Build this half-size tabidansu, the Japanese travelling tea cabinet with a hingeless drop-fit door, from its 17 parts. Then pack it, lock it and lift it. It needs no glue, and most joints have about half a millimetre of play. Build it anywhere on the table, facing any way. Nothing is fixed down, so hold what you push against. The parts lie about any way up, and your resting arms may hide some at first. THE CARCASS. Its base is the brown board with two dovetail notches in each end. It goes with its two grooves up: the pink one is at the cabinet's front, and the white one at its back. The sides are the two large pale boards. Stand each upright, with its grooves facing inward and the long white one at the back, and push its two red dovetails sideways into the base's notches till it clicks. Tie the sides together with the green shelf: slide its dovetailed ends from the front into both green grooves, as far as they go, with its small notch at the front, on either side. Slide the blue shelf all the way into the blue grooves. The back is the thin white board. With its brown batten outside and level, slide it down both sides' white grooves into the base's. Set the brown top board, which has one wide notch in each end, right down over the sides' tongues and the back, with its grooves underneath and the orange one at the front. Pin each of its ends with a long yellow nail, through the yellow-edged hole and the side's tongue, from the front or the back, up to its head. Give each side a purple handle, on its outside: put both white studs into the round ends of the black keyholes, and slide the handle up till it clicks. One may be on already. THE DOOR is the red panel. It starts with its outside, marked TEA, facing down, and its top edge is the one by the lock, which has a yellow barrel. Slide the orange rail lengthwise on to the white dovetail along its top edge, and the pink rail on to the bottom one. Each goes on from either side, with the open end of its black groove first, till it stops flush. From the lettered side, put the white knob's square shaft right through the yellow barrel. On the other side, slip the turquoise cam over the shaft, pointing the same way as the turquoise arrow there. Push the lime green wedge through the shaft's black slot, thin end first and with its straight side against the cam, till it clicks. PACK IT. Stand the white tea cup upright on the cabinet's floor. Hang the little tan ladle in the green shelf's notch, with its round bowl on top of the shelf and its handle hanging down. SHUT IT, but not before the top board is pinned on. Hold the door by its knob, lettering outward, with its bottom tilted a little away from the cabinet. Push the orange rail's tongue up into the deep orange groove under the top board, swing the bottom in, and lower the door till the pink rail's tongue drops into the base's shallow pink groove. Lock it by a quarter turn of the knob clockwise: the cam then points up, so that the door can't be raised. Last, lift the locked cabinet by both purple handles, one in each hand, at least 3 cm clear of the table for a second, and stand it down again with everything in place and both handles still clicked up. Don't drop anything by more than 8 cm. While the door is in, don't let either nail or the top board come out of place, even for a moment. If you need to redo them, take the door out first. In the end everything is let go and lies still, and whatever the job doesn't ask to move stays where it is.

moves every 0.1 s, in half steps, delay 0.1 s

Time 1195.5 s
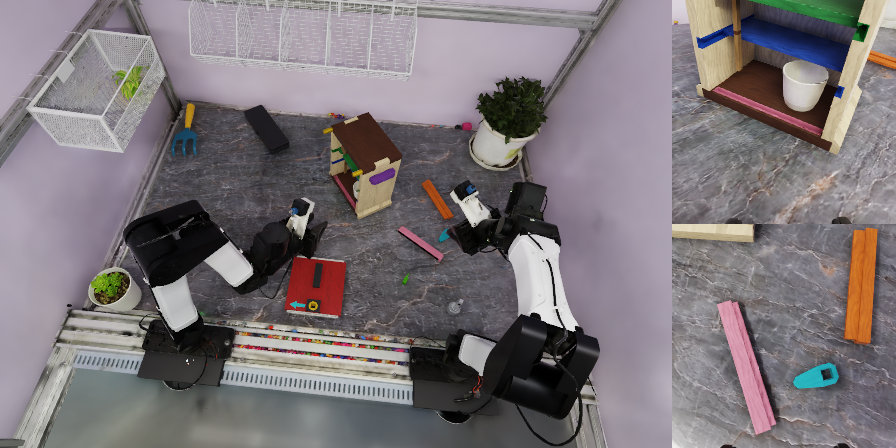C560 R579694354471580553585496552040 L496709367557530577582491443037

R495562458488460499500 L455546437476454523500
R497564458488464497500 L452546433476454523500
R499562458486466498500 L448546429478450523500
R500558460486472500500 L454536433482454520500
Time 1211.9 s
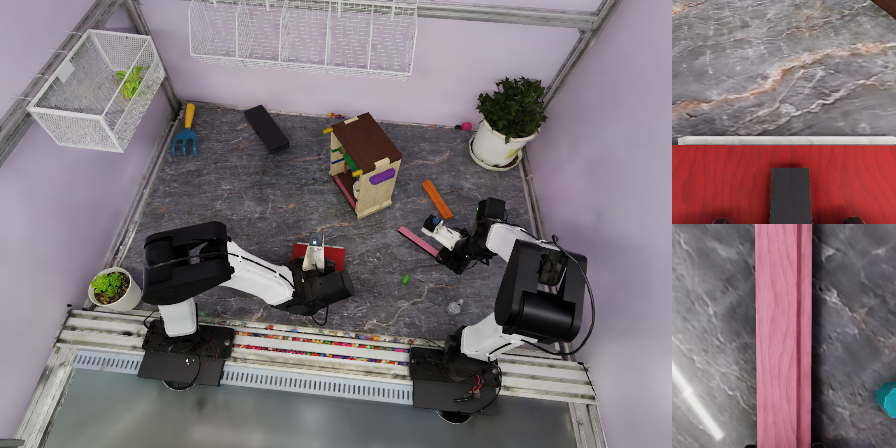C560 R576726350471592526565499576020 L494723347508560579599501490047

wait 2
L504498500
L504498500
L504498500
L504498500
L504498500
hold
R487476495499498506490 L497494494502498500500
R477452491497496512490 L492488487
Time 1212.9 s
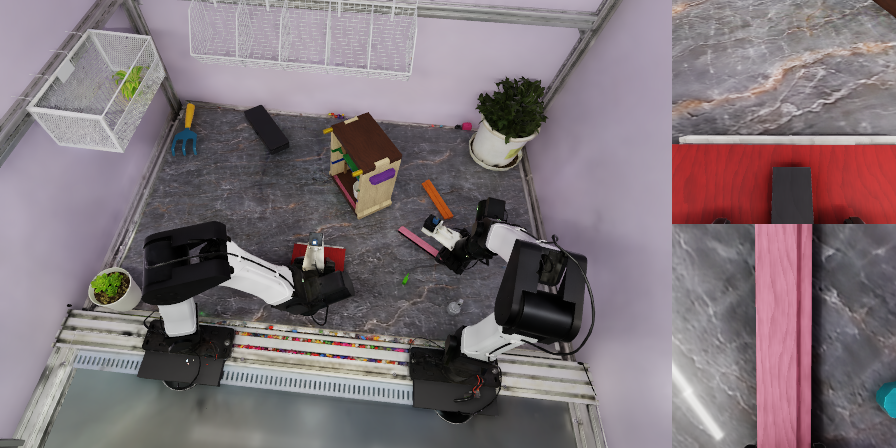C560 R576726350471592526565499576020 L494723347508560579599501490047

R454432487503494526490 L486484483502496502500
R435416491510492537490 L486480479502496504500
R439432495510492535490 L484486486503496506500
R435430495510492539490 L497484488505502506500
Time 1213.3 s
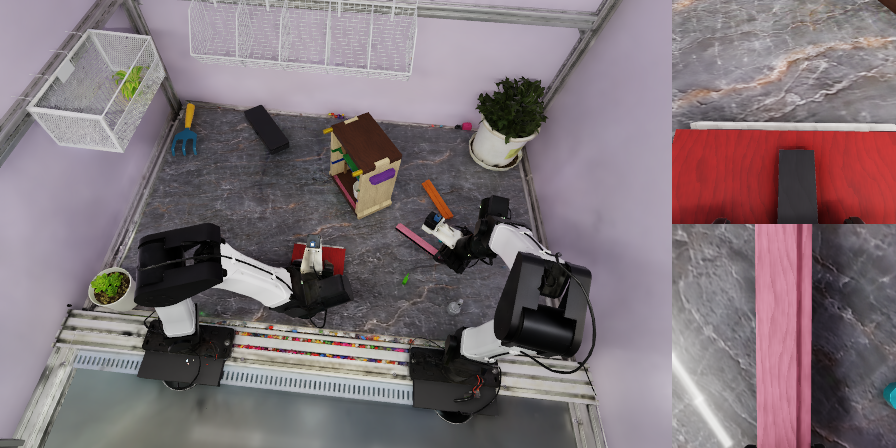C560 R572719348464589527564503577020 L493722344507562578600500491047

R433422497513492541490 L509478489504508504500
R438418501515494541490 L515474490506510501500
R436406505521494542490 L521464490506518497500
R434402507521494544490 L525460491506524495500
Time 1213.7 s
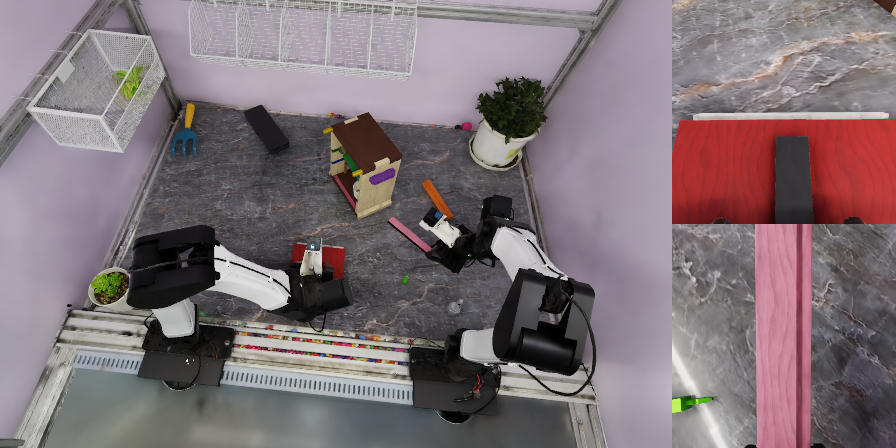C560 R565711347450581530561508579020 L494720342509562578599500488047

R438406507521494542490 L525462489506526495500
R434394507525492545490 L523456491507536491500
R430382508530490549490 L525448493509544491500
R424368509534488553490 L524432499512550485492
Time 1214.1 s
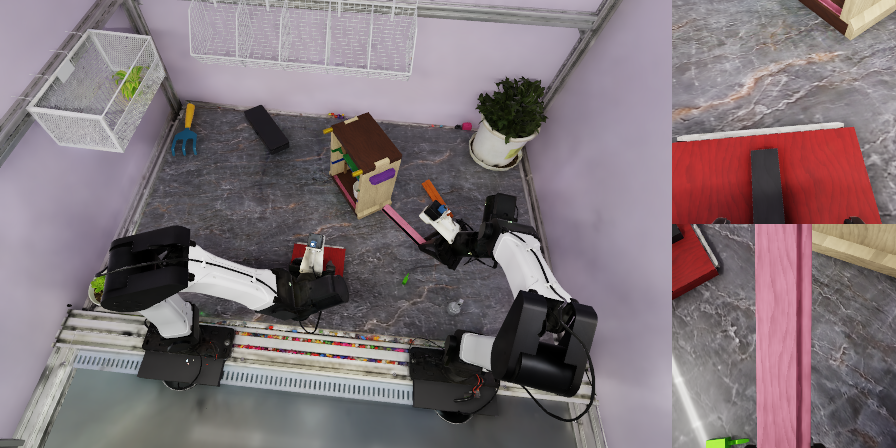C560 R558700348438569537559510580020 L496713341522559578597496476047

R422360509536486554490 L533416504516554480492
R423356511539486556490 L531418507518554478495
R425356510539486556490 L534420502520558478500
R426360502535484556490 L536422498520558478500
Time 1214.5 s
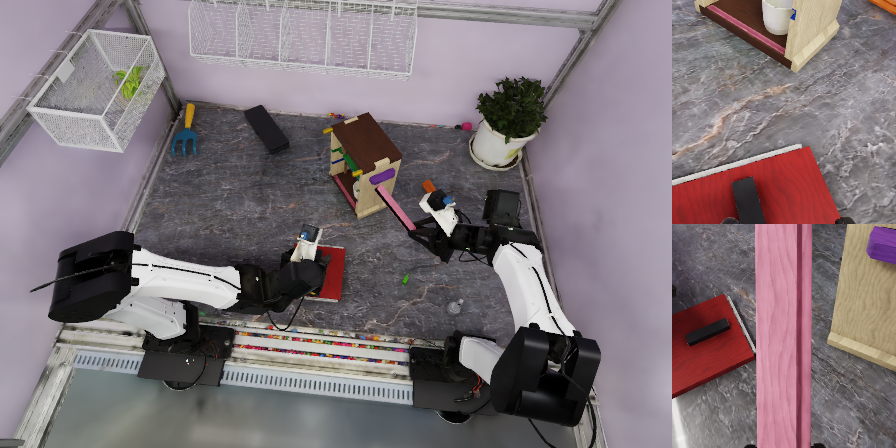C560 R548683349423547544553508584021 L498702342545552573588488454040

R427364496530484555490 L536420496520560478500
R431364498532488553490 L534416494521560475500
R436362503534494551490 L533416490521560475500
R448370500531496545490 L531416486523560475500
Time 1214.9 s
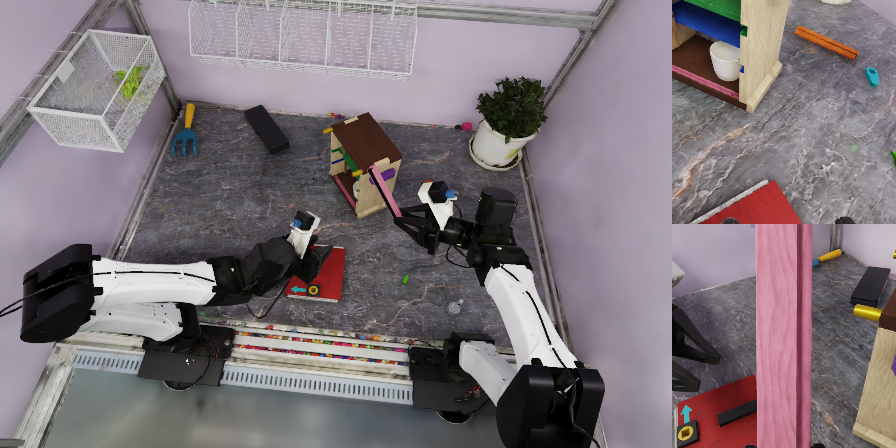C560 R537668348413521544547510588021 L499691343566541563573482434040

R460378499531496539490 L530414484523562473500
R469388495528496535490 L528410483523562471500
R471398489528494533490 L528406483523562471500
R464402486530494533490 L528398481525562469500
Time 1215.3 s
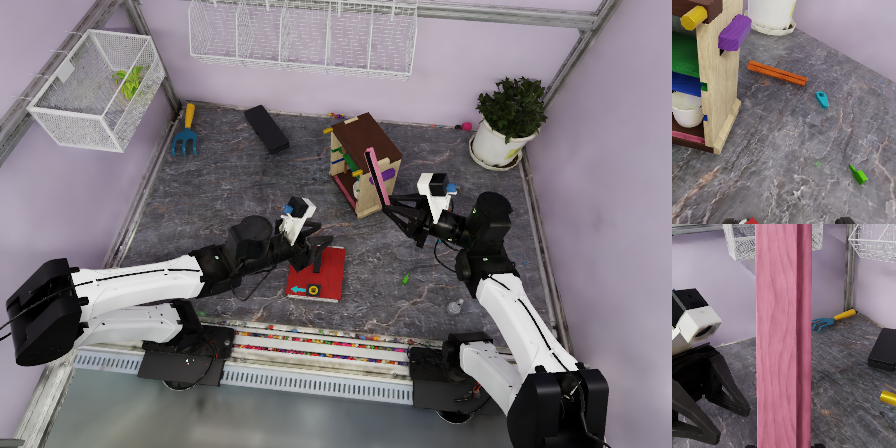C560 R529656347409501542542509590021 L501681345582530548555480419040

R456406487534494534490 L528384481526562465500
R454420489530492531490 L526376483526560463500
R459432491525492527490 L524382483522560463500
R477446495520498520490 L520386484522560465500
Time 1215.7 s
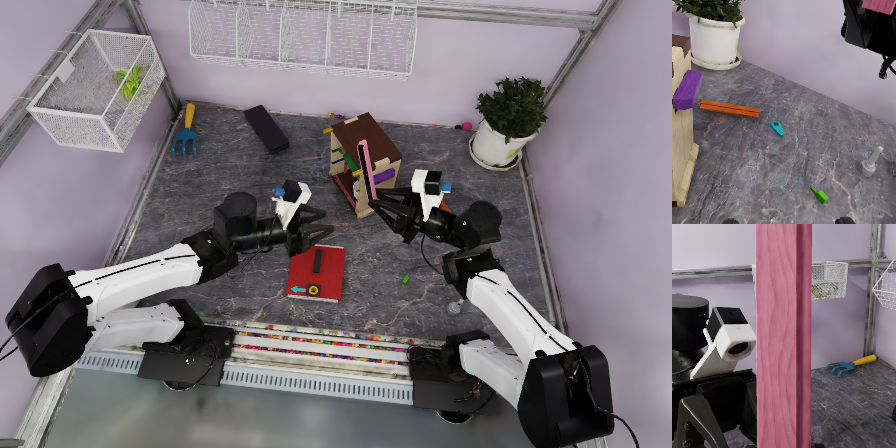C560 R521647345407486535534506594021 L503669345594516529532478408040

R493456495516502514490 L514390482522560465500
R504464498513504511490 L510390483522558467500
R504472500511504507490 L506392481524558467500
R502476500509504505490 L502396484527558471500
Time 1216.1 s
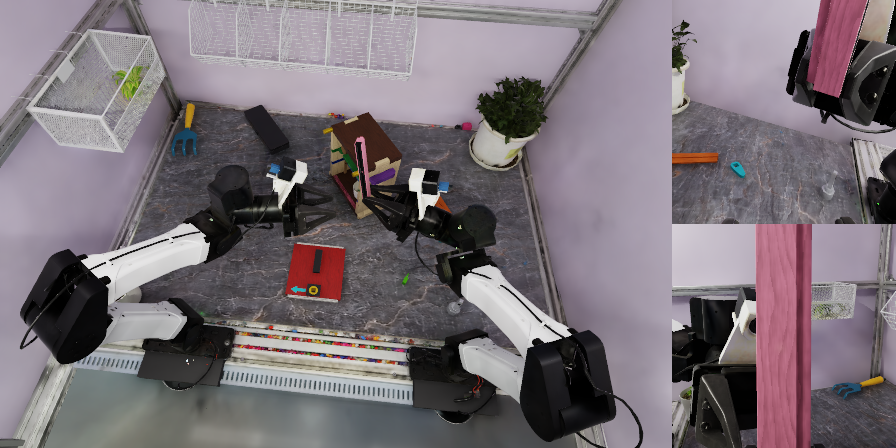C560 R519644344407480532532503595021 L505656347600502506506480402040

R502480502507504505490 L498408484527554473500
R502480502507504505490 L496430482524542479500
R502484500506502503490 L496444486520536484500
R500488500 L497452492519528486500
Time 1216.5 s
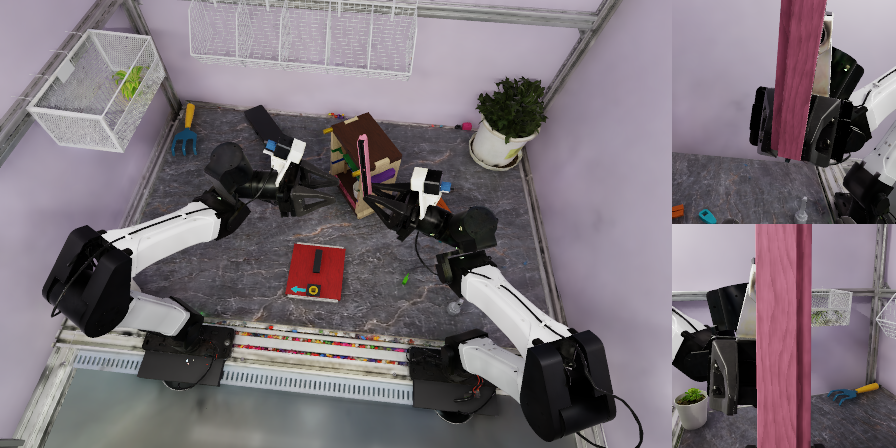C560 R519642345408478533534502594021 L506645347598491484483487402040

R500492500 L498456504517524486500
R500494500 L498466504515518488500
R498496500 L498472504513512490500
R500496500 L499474506513510490500
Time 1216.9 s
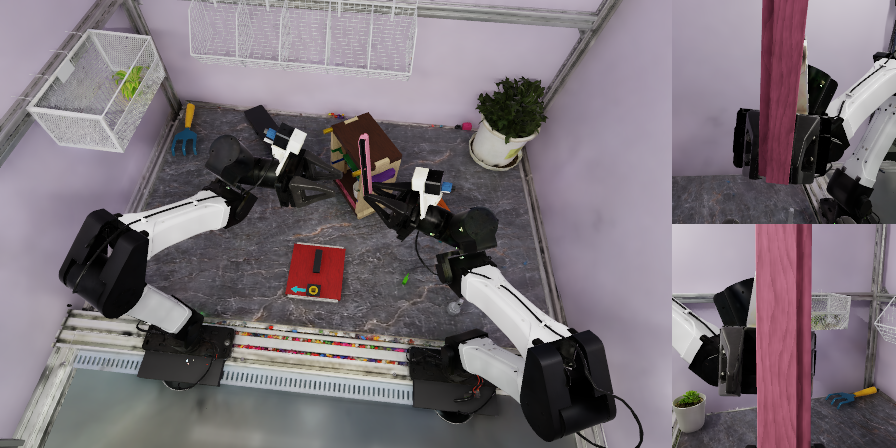C560 R519642345409477533534501594021 L506641347595487473472491404040

L501478510511508491500
L502482516509506493500
L502486516507506493500
L499486512509504495500
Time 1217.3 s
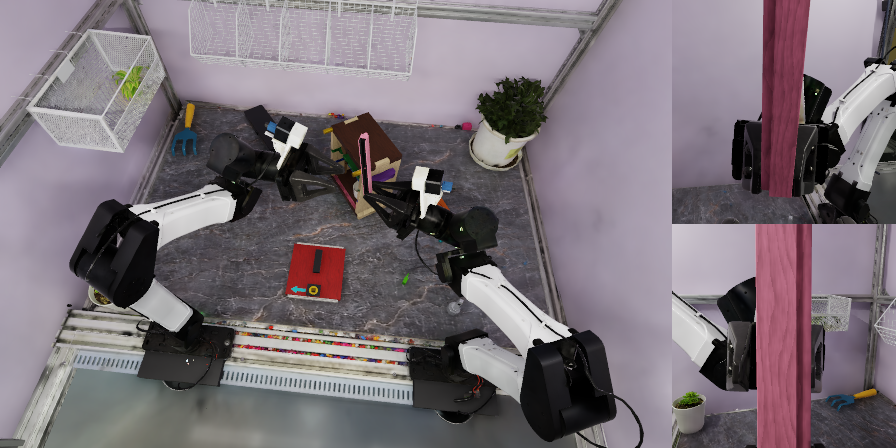C560 R519641345409476533534500594021 L507638348594485469468494405040

L499490508508502495500
L498496504508500497500
L498498504506500497500
L499498506506500497500
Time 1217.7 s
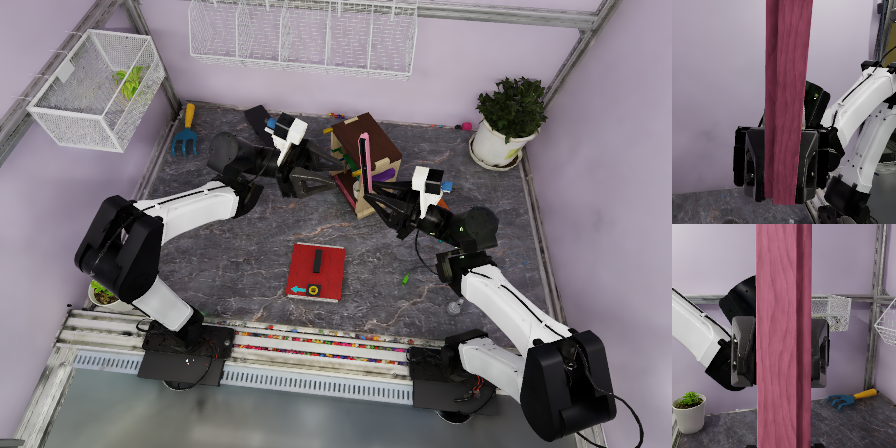C560 R519641345409476533534500594021 L507637349593484468467495406040

L499498506506500497500
L499498506
L501500506
hold
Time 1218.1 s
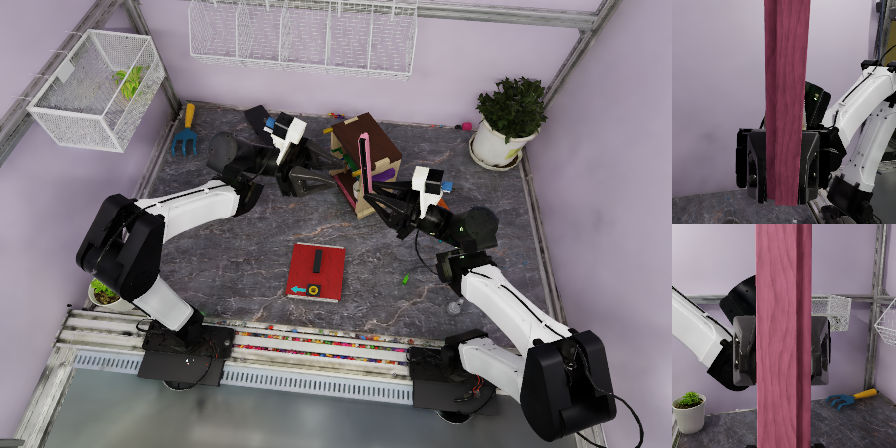C560 R519641345409476533534500594021 L507637349593484467467498406040

hold
hold
hold
hold
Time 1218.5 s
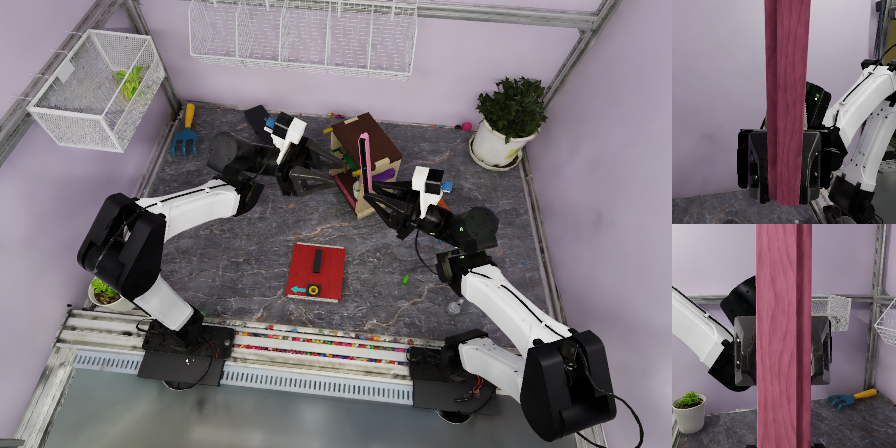C560 R519641345409476533534500594021 L507636349593484467467499406040

L509498495
L521496490
L531494488500502500500
L537492488
L541490487
L541494491
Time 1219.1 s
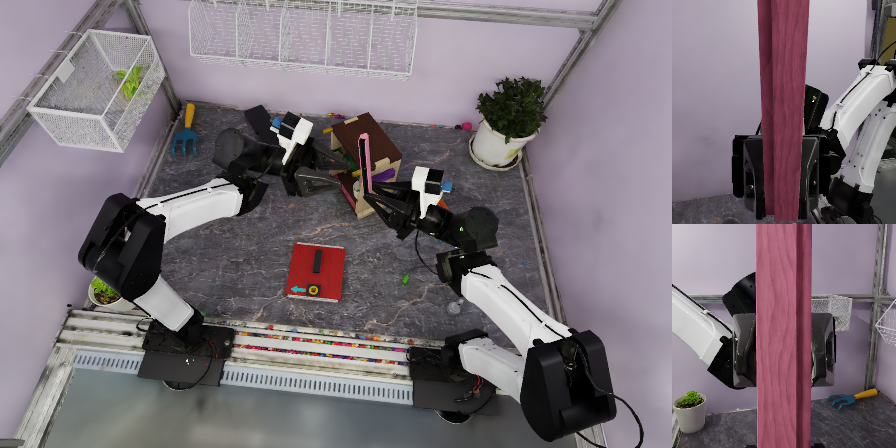C560 R519641345409477533534500594021 L510635348592484465465500406040

L532498496
L528498499
L526498499
L528498495
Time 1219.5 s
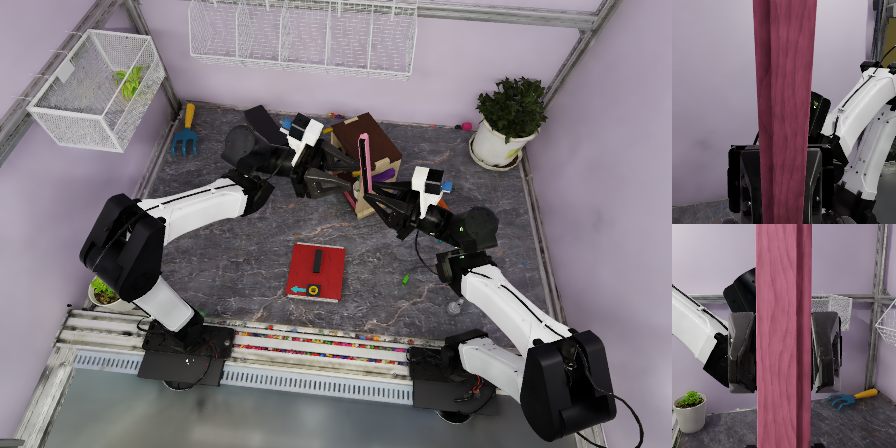C560 R519641345409477533534500594021 L514635347592484465465499406040

L524498495
L522500498
L522498498
L526498495
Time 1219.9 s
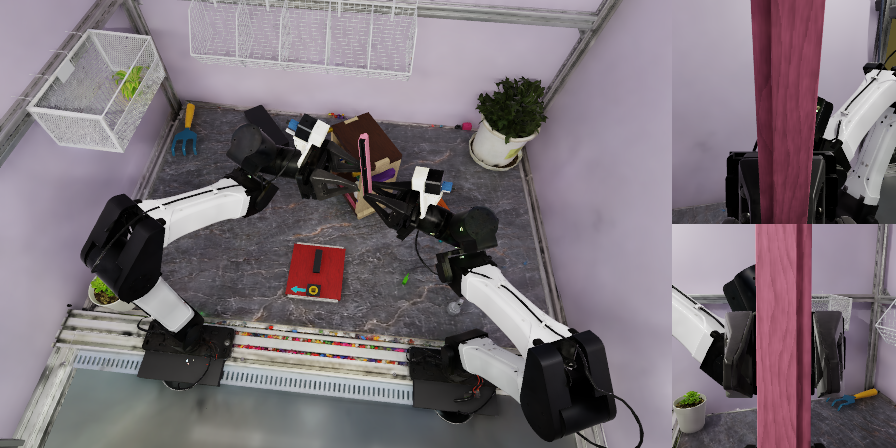C560 R519641345409477533534500594021 L516634346593484465465499406040

L526500495
L522502498
L516504500
L510504501
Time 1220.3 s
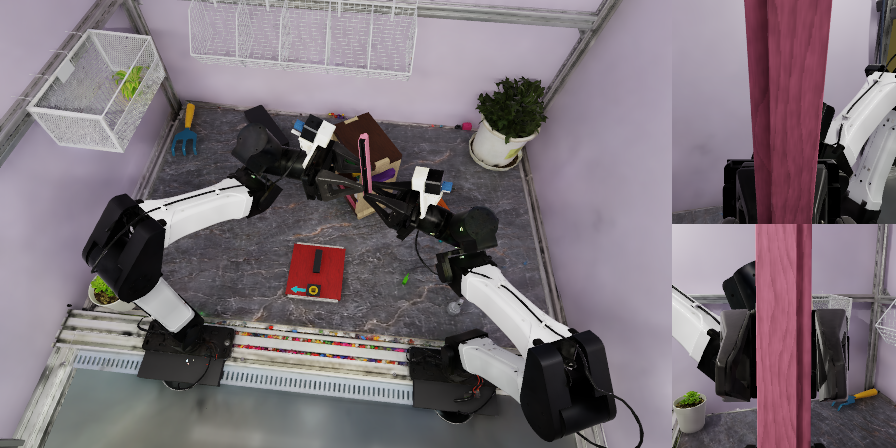C560 R519641345409477533534500594021 L519634345593484465465499406040

L510502501
L508502499
L508502499
L504500500
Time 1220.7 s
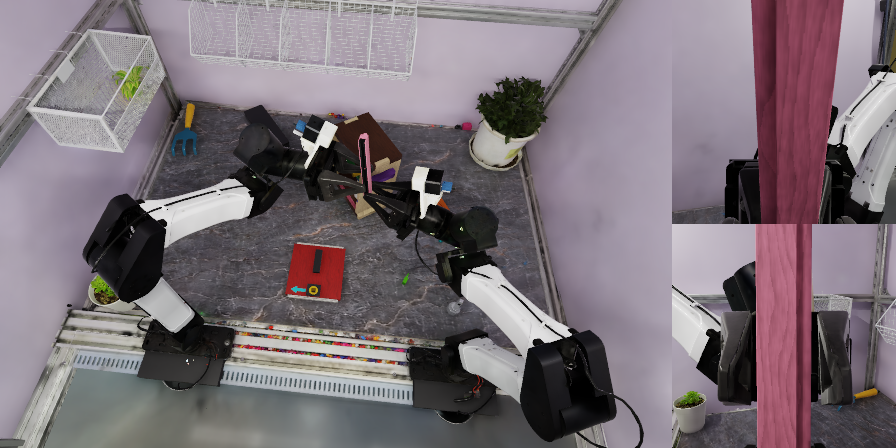C560 R519641345409477533534500594021 L519634345593484466466499406040

hold
hold
hold
L500498498502502500460
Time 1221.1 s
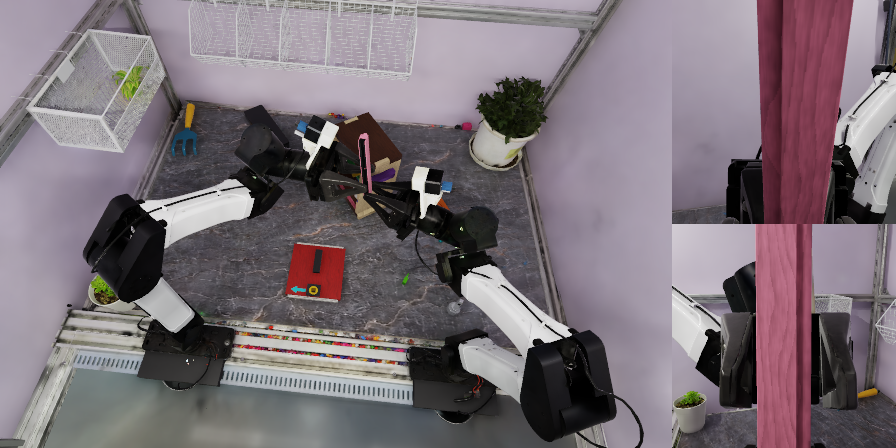C560 R519641345409477533534500594021 L520634345593484467467498406040

L500498498502502500460
L500500500502500500481
L500500500500500500481
L500500500500500500481
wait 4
R498500498500500500530
R498500498500500500530
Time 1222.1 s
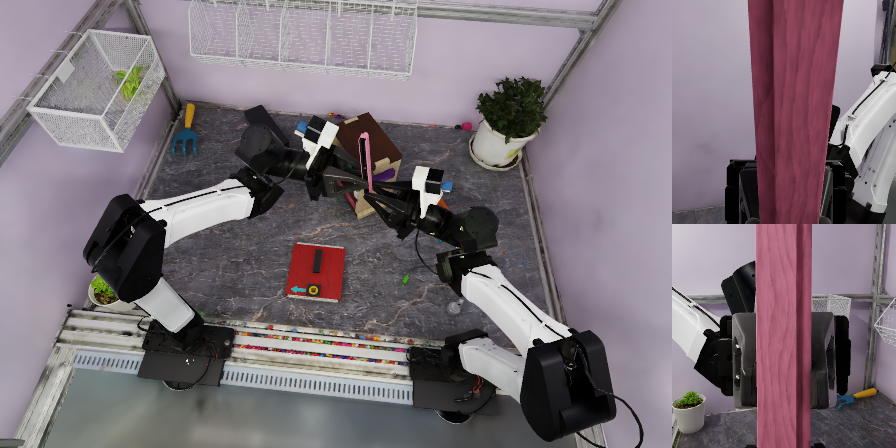C560 R519641345409477533534500594023 L520634345593484467466499406020

R500500500500500500525
hold
hold
hold
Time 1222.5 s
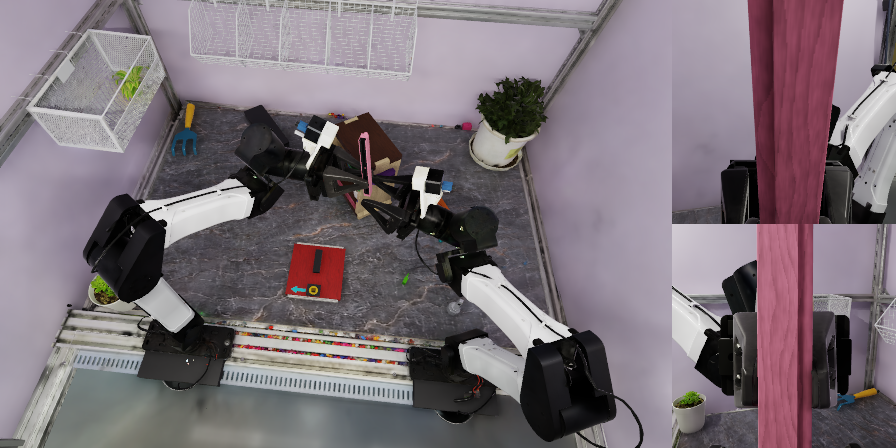C560 R519641345409477533534500594050 L520634345593484467466499406020

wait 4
R507500493500498500500
R515500486500496502500
R520502480500494502500
R523502473500492502500
R530518483494496499500
R536530494485500496500
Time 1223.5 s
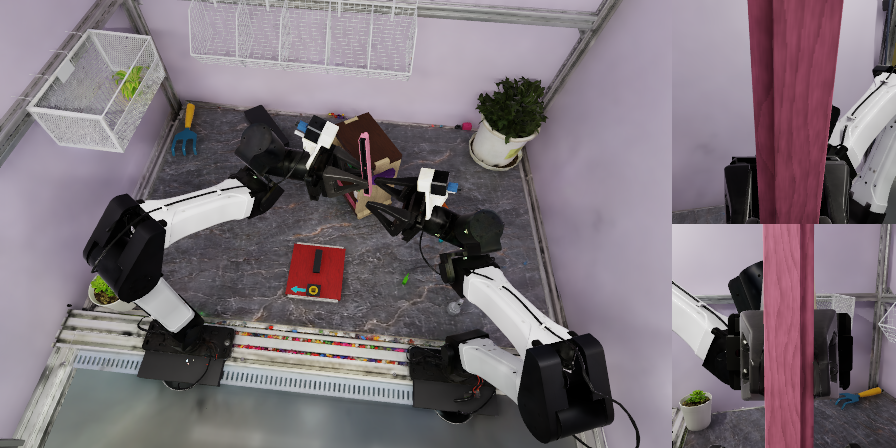C560 R522641343408477531532501595050 L520634345593484467466499406021

R544538517481516496500
R548538537479528494500
R550544549473536493500 L490522503501502510490
R553548558467542490500 L481546506502502522490
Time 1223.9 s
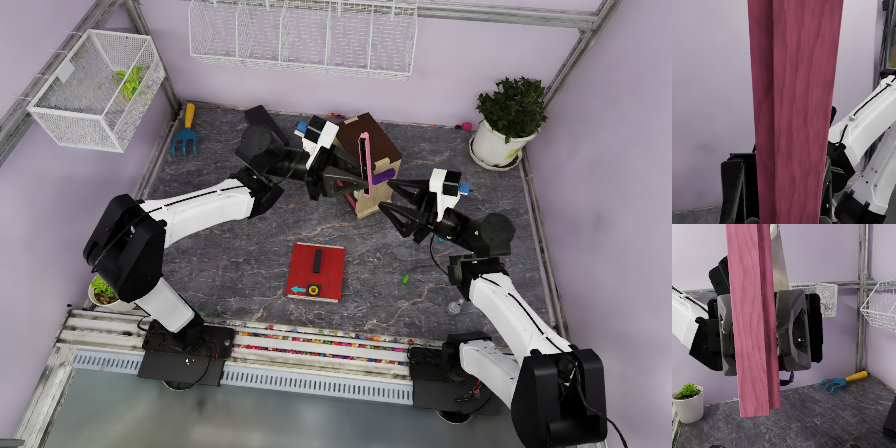C560 R528644346410481540539506592050 L520634345593484467466499406020

R553550562462544488500 L465568508508502531490
R553546562464546486500 L450578506512500537490
R541536546473536489500 L453552497513502527490
R541538542475534489500 L451554497513502529490
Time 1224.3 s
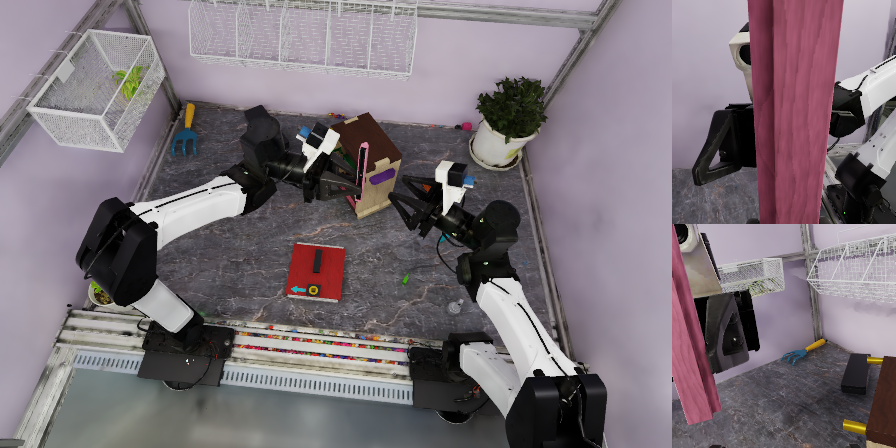C560 R535649353419493558556518581050 L517644348595499469469495405020

R543534541475534489500 L448562502512498533490
R540524538479532490500 L446560504510498531490
R542520537481532488500 L437564493510500535490
R545526539478534486500 L430568486510502539490
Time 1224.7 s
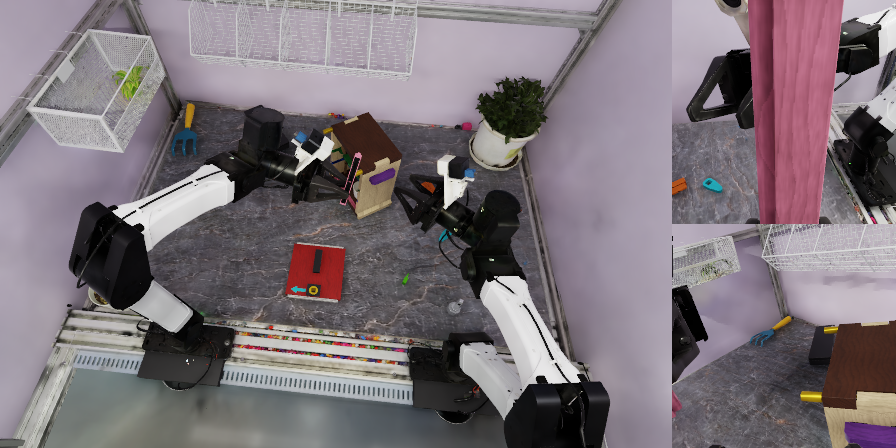C560 R540654358428504569568524569050 L511653351595515472473495404021

R542522535481530488500 L436558485510502535490
R544526537477534489500 L432568484506504540490
R549530539475536489500 L430580486503504544490
R542524534479530490500 L438570489502504538490
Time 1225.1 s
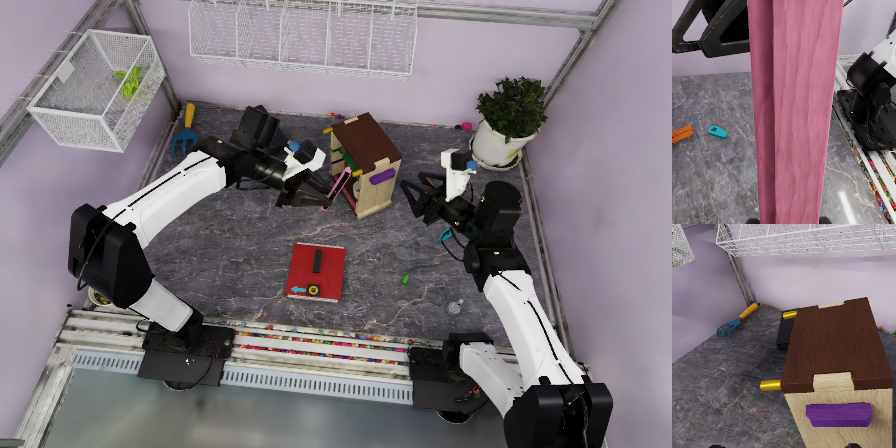C560 R545656363439515577578527556050 L502660351591534475474497403021

R538518534481528492500 L437570493502504540490
R534512534481526494500 L435570497505502542490
R527506529485522496500 L446554500504502534490
R521500528491518495500 L442560506506500536490
